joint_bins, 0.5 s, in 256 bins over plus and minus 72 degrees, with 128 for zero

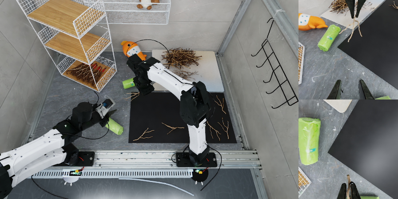R joints 41 113 101 -65 4 97, 329 -29 136, 20 9 -98, -81 -54 -21, 5. L joints -39 44 14 2 3 17, 219 118 131, 66 -60 -46, -73 -64 -22, 26. Camera -173 -47 891, 51 -2 -86, 0 -100 3

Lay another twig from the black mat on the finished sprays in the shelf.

128 127 127 129 128 128 0 136 169 150 141 149 138 77
